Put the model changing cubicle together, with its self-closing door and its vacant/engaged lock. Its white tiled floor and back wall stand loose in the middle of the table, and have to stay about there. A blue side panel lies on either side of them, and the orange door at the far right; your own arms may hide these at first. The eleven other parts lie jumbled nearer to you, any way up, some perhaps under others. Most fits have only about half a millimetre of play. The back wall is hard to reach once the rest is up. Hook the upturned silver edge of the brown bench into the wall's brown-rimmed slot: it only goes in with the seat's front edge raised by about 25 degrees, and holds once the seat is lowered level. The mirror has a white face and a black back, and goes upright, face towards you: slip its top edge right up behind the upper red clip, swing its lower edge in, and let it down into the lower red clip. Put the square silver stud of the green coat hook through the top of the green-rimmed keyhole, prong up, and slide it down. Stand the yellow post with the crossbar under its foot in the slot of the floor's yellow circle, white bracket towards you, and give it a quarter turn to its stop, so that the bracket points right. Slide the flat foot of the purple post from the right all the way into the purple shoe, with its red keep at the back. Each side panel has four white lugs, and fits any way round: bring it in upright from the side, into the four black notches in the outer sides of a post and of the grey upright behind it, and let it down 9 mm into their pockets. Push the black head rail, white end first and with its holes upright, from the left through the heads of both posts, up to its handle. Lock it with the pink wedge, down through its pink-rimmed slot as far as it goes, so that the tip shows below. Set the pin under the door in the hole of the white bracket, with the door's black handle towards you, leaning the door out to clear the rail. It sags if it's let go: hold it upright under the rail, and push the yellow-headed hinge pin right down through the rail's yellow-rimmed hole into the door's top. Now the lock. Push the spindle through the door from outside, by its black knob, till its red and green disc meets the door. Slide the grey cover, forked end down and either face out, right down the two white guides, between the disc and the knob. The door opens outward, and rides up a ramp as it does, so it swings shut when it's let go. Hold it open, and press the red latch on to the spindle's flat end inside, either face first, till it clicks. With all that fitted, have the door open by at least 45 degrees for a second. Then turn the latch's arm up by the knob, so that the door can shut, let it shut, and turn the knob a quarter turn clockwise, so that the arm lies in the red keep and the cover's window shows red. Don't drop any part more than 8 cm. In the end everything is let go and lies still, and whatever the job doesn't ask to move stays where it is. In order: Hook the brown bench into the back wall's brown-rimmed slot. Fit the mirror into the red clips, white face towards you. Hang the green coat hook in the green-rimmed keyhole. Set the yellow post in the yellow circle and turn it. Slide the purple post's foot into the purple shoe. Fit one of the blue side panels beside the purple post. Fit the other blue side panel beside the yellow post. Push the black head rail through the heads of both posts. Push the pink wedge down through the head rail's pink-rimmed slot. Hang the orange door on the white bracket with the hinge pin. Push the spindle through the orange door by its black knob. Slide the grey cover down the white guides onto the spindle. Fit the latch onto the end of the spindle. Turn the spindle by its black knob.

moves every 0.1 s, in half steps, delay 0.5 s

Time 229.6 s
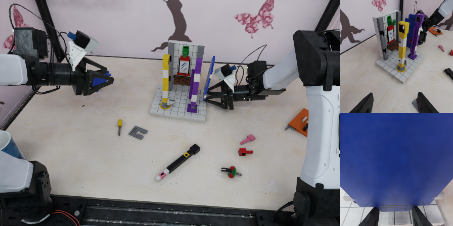C544 R534629405408528527527498596043 L459588380582534545547503412058

R502500504
R502498504
hold
hold
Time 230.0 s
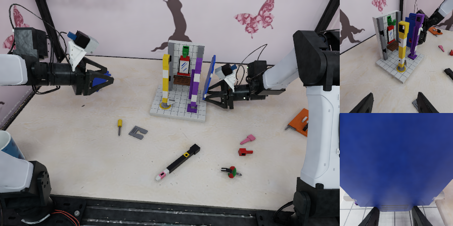C544 R534628405407526526527498596043 L459588380582534545547503412058

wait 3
R497498508
R493496513502504500490
R483498511
R473502508
R470508500
R473514494
R485520493496502496490
R495520492494502496490
R498520494494502496490
R498520494494502496490
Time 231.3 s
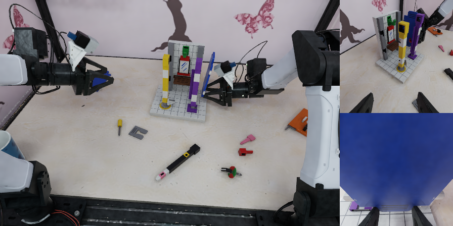C544 R532626407407525527527496596043 L459588380582534545547503412058

R498520494494502496490
R498520494494502496490
R498518494494502498490
R497516492
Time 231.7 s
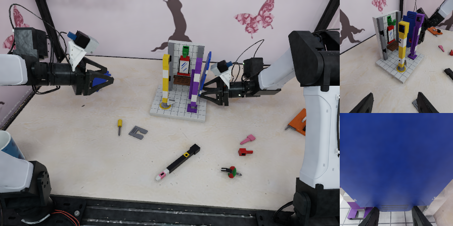C544 R530625407407525527527496596043 L459588380582534545547503412058

R497512492
R498506496
hold
R500496502
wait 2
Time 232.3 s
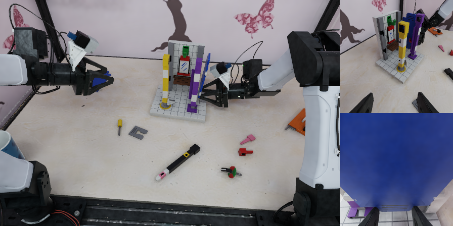C544 R530627407407526527528498596043 L459588380582534545547503412058

hold
R498498502
R496498502
R492498505
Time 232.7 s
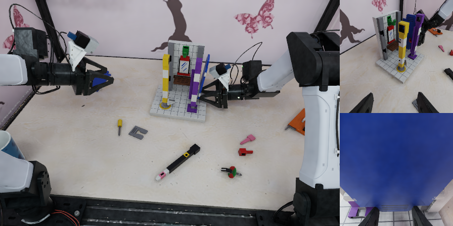C544 R530628406407526527528499596043 L459588380582534545547503412058

R486498505502502500490
R484500505
R484500503502500500490
R490500503
